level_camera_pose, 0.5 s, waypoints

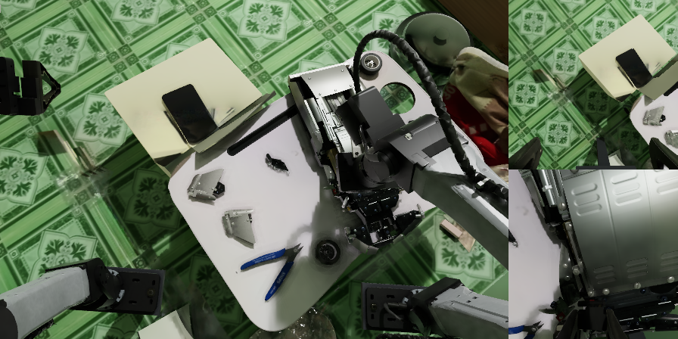R 172 651 166, -3 99 11, 100 3 6, 25. L -330 435 242, 4 89 45, 100 -1 -6, 93. Camera 746, -2 96 27, 100 2 0
R543663292497599511600503506025 L417609311504589545600499494093

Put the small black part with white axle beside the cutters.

R525658287499600508600501506021
